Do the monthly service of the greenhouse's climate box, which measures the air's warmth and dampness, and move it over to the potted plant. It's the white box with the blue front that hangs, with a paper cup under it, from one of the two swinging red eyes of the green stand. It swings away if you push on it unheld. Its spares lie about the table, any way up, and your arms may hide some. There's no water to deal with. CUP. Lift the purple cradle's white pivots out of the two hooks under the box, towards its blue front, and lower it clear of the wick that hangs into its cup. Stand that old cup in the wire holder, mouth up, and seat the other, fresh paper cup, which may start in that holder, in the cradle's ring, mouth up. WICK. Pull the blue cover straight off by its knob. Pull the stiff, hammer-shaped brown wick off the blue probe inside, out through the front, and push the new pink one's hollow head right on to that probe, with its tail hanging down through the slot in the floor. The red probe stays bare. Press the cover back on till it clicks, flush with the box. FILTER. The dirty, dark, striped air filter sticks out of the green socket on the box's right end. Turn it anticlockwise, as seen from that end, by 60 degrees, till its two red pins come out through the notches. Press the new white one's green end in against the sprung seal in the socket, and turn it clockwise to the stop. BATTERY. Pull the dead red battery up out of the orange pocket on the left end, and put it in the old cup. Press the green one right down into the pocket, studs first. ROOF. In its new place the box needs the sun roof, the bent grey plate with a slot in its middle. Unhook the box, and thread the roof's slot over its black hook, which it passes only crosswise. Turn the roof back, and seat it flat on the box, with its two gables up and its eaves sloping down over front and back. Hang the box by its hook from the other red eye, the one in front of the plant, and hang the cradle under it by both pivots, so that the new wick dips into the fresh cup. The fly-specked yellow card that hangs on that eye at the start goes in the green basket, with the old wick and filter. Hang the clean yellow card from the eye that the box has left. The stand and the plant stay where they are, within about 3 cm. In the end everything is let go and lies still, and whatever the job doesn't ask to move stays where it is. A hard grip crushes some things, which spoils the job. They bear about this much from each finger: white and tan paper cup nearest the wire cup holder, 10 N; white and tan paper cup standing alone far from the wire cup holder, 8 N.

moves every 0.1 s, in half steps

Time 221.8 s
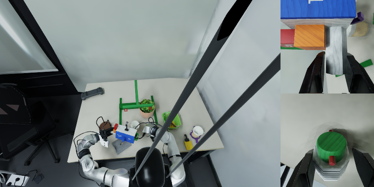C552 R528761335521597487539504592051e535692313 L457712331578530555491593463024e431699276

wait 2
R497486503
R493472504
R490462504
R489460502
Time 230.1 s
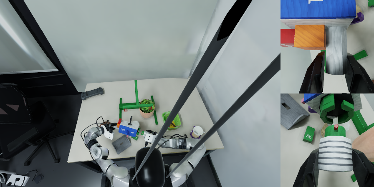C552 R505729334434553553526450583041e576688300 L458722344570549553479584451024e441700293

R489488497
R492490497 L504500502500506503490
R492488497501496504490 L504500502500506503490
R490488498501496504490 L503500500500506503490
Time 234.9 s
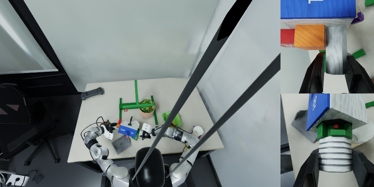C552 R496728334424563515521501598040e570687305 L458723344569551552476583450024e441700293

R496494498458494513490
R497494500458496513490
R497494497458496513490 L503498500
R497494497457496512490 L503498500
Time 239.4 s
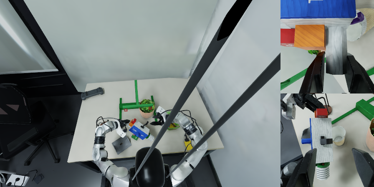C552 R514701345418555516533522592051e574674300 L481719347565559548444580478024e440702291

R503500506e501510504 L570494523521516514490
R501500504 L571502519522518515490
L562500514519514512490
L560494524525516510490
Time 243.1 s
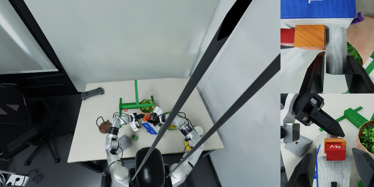C552 R510707354419550530540510591051e573681303 L504717358570552549434573518024e454698304

R499504501499502501460
R499504501499502501460
R497504500499500501463
R499502499499500501476
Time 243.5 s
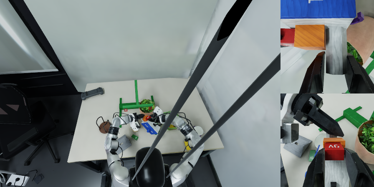C552 R510707354419549531540510591026e573682303 L504717358570552549434573518024e454698304

R499502499499500501476
R499502499500500500476
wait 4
R506494497
R513486494
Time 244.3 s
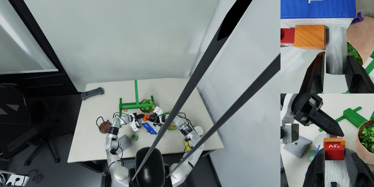C552 R510707354418549531541510591026e573681302 L504717358571551549434573518024e454698304

R520478493
R525472491
R532464493 L493502504
R537456491 L490504504
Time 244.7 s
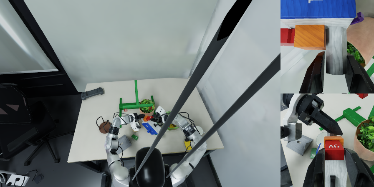C552 R514703352419550530540511591026e575679300 L504717358571551548434573519024e455698304

R526468493 L493502504
R511482498
R503490500
R501490501
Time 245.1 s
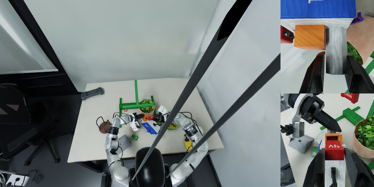C552 R516701351419550530540511591026e576678299 L503717358570551549434573518024e454698304

R501490501
R503490503
R503494503
R503496503
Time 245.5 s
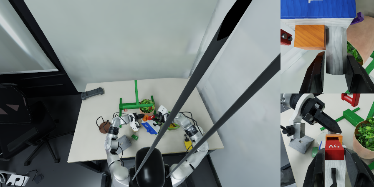C552 R516700351418549530540511591026e576678299 L503717358570551549434573518024e454698304

hold
hold
hold
hold
R531504502495508494490
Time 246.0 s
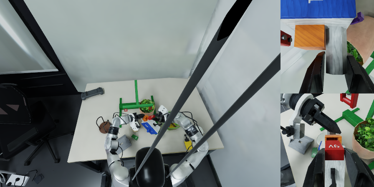C552 R517700352419549531541511591026e576677298 L503717358571551549434573518024e454698304

R562506503492516488490
R583510506488520484490
R556514503489514488490
R555522501488514487490
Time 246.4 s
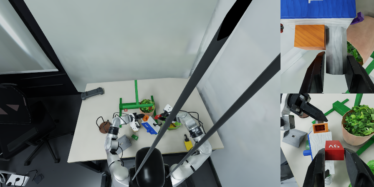C552 R528700353426556536550511586026e578676295 L503717358570551549434573518024e454698304

R565526500488516484490
R581530500485520481490
R584534500484522479490
R585536499484522479490
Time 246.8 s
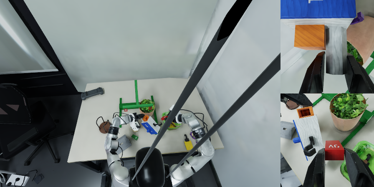C552 R541704353436566539560512579026e580674292 L503717358570551549434573518024e454698304

R585534499484522479490
R587534497484522479490
R587534497484524479490
R588536496485524481490
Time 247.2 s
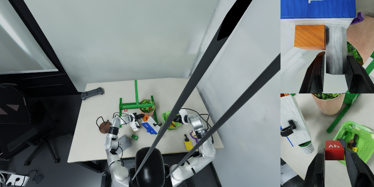C552 R555708353449575542571510570026e581674291 L504717358571551549434573518024e454698304

R587536494485524481490
R588536493484524479490
R587536492484524479490
R588534490486524478490
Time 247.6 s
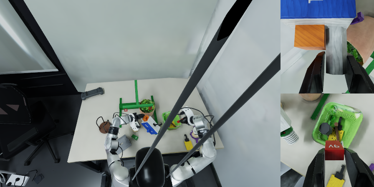C552 R570713352463582542581506559026e581674290 L504717358571551549434573518024e454698304

R588534490486522478490
R590532489486524478490
R591532488486524478490
R587534486484522479490
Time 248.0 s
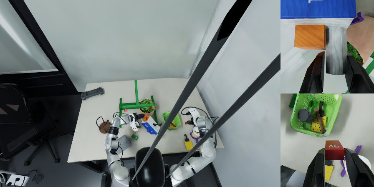C552 R584716351477588541588501547026e581674291 L504717358571551549434573518024e454698304

R571530487487518482490
R574532484487520480490
R580532481486522478490
R565528482487516482490
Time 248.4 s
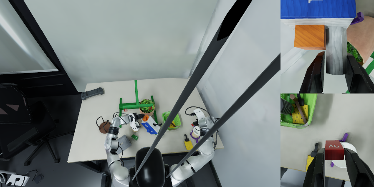C552 R596719349490592539593494536026e580676293 L504717358571551549434573518024e454698304

R566532481487516482490
R571540477487518480490
R558534480488516484490
R536546486492510488490
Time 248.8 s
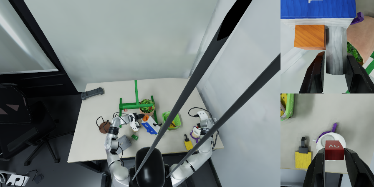C552 R605724347501594535595489529026e579678295 L504717358571551549434573518024e454698304

R519556491493504493490
R509564492493502495490
R501540499
R503534497
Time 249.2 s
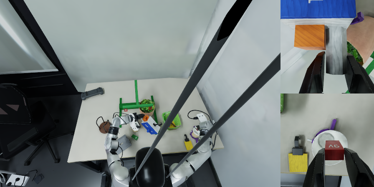C552 R607732346502594534595488528026e579682295 L504717358571551549434573518024e454698304

R504534496e506522497
R506536492e507522496
R504528496
R503522497
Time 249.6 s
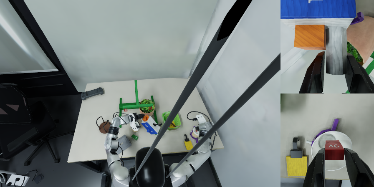C552 R607736346502594534596488527026e580685295 L504717358571551549434573518024e454698304

R503524494
R503526494
R503526494
R505522493
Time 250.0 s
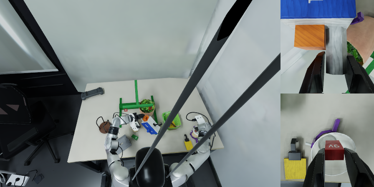C552 R606739347502594534595488528026e580686296 L504717358571551549434573518024e454698304

R508516490
R506512492
R505510490497500497514
R506510489497500497507
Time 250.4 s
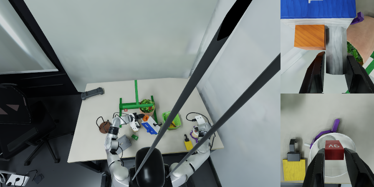C552 R607740347503594534595487528030e580686296 L504717358571551549434573518024e454698304

R505510490496500498505
R505508493
R507504493
R504502496
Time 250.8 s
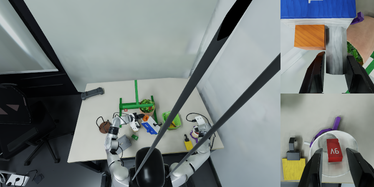C552 R607741346503594533595488527033e580687295 L504717358571551549434573518024e454698304

R503502497
hold
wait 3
R500464500
R500426500
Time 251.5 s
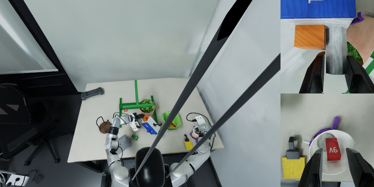C552 R607737346503594533595487528033e580686295 L504717358571551549434573518024e454698304

R501424499507506502500
R506450492510510505500
R502492493519518507540
R493514504531522510540
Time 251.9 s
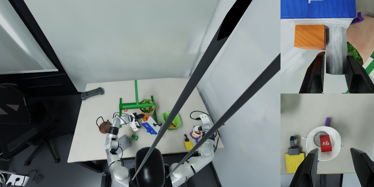C552 R610731344507592539597485518056e582681290 L504717358571551549434573518024e454698304

R485520508535524512536
R476510519539524513516
R476496524538520512506
R479492522536520510500
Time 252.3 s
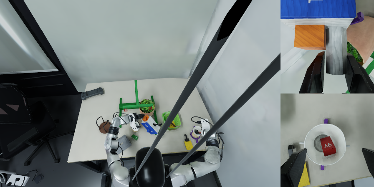C552 R610736343510585552599487502081e587682282 L504717358571551549434573518024e454698304

R482486522532516509500
R486486518526514508500
R488486516525514507500
R492488512521516505500
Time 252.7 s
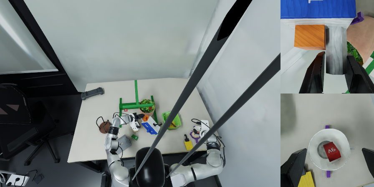C552 R608736344513578562599490492081e587681278 L504717358571551549434573518024e454698304

R491490508521516505500
R494492505521514505500
R496494498520516504500
R494494500520516504500
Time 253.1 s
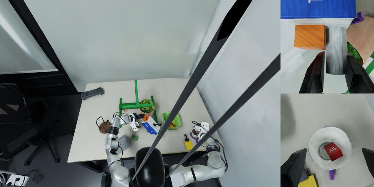C552 R608737343517573566598492483081e588679275 L504717358571551549434573518024e454698304

R490490501521516505500
R482460527532512506500
R471430561541506506500
R476440548535506503500
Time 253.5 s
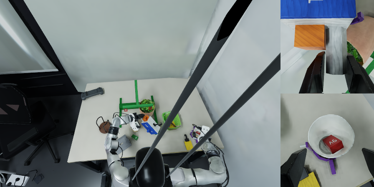C552 R608739339523569568596495473081e589683269 L504717358571551549434573518024e454698304

R485472516521508502500
R487488504517510504500
R488482511515506502500e507534478
R492484510510504502500e505530482
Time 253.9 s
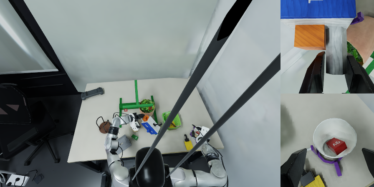C552 R607738339526565572594499467081e590685266 L504717358571551549434573518024e454698304

R497490506
R500484508
R498488507
R500490506
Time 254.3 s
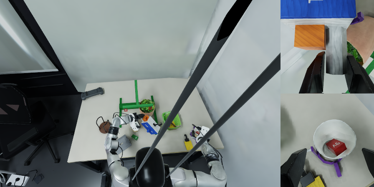C552 R607737340527564572594498467081e590687265 L504717358571551549434573518024e454698304

R498492504
hold
hold
hold
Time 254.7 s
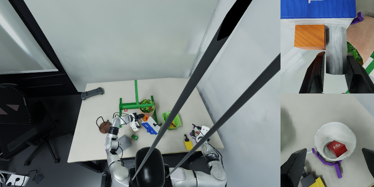C552 R607737340527563573594498467081e590687266 L504717358571551549434573518024e454698304

hold
R508510512501498501500
R513516520
R522526518499498501500
R521532500493500501500e501538507
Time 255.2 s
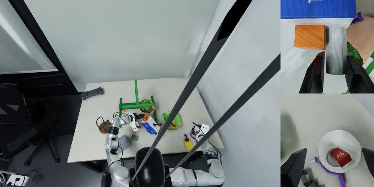C552 R608737345524561575595501469081e590690268 L504717358571551549434573518024e454698304

R517530498492500500500e498538504
R508526500493498501500
R504528502493498501500
R504528502494500500500
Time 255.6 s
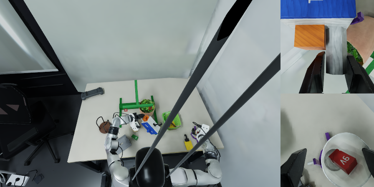C552 R609741346524563574595501469081e590695270 L504717358571551549434573518024e454698304

R507518507
R505516509
R505514506
R504510502
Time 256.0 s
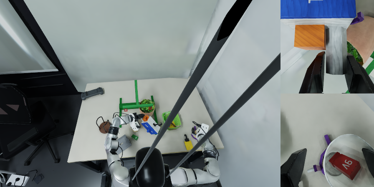C552 R610742347524563574595500469081e589697271 L504717358571551549434573518024e454698304

R501506499
hold
hold
R500502500499498501495
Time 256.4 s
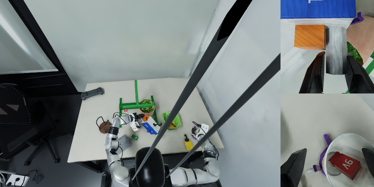C552 R610743347524563574595500469081e589697272 L504717358571551549434573518024e454698304

R500502500500498500495
R500500500500500500495
R500498500500500500495
R500498500500500500495
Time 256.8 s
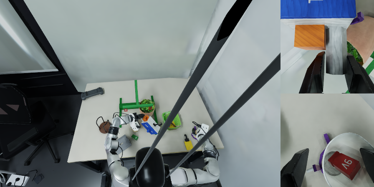C552 R610743347524563574595500469074e589698272 L504717358571551549434573518024e454698304

hold
hold
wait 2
R500498500500500500495
R500500500500500500495
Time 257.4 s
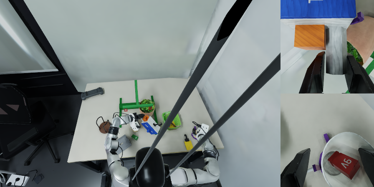C552 R610743347524563574595500469069e589697272 L504717358571551549434573518024e454698304

R500500500500500500495
hold
hold
hold
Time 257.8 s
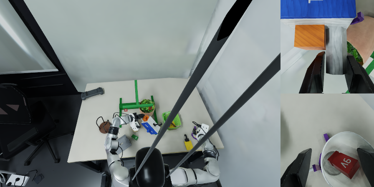C552 R610743347524563574595500469066e589697272 L504717358571551549434573518024e454698304

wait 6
R497492497
R495484491
R489474491
R488470492
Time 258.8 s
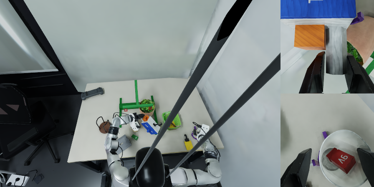C552 R610741345525564573595499469066e590695270 L504717358571551549434573518024e454698304

R486468494
R489468491e502498479
R488466489e501504477
R491466487
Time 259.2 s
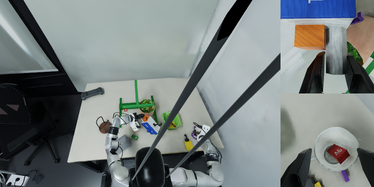C552 R608737342524564573595500469066e590694266 L504717358571551549434573518024e454698304

R495474494
R494482503
R497490506
R497496503
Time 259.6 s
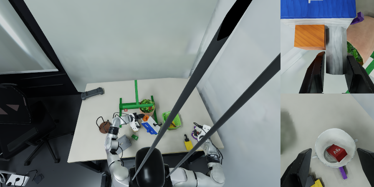C552 R608735341524563573595500469066e590693265 L504717358571551549434573518024e454698304

hold
hold
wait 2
R500504497500504500516
R500510494500508500516
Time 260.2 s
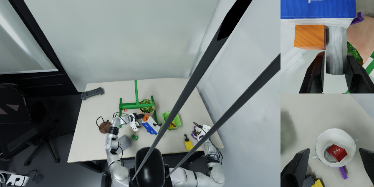C552 R608735341525563573595499468076e590693265 L504717358571551549434573518024e454698304

R500512494501510501510
R502514493501510501500e497532494
R502516493500510500500e496536496
R502512493499506499500
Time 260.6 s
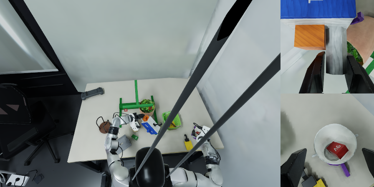C552 R608737340529563572592501462081e590698264 L504717358571551549434573518024e454698304

R503502497
hold
hold
hold
hold
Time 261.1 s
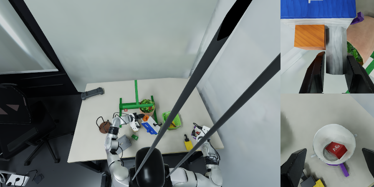C552 R608737340530563572592501462081e590698264 L504717358571551549434573518024e454698304

hold
hold
hold
R504508507
R508516515
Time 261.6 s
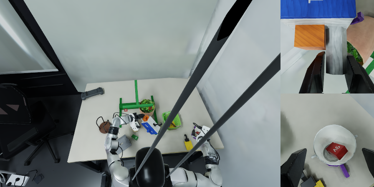C552 R608737341530562572592500462081e590699264 L504717358571551549434573518024e454698304

R509518510
R511522506
R508518509
R508518512
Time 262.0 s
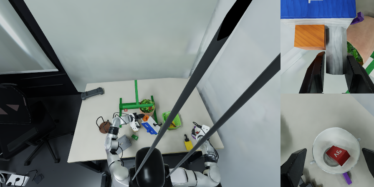C552 R609739343530562572592500462081e589700267 L504717358571551549434573518024e454698304

R507516505
R508514503
R508512506
R508514512
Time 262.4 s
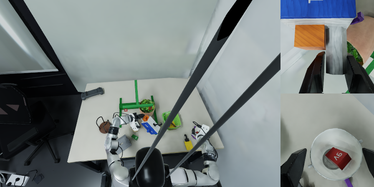C552 R610741345530563572592500462081e589701269 L504717358571551549434573518024e454698304

R508514509
R506512503
R504508499
R503504500
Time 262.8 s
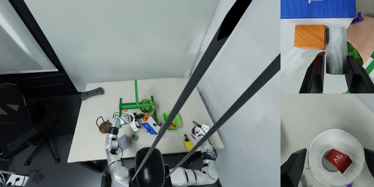C552 R611743346530563572592500462081e589702270 L504717358571551549434573518024e454698304

hold
R500502500500500500495
R499500501500500500495
R499500501500500500495
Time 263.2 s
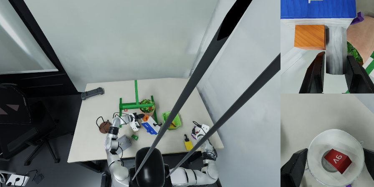C552 R611743346530563572592500461077e589702270 L504717358571551549434573518024e454698304

R499500501500500500495
R500500500500500500495
R500500500500500500495
hold
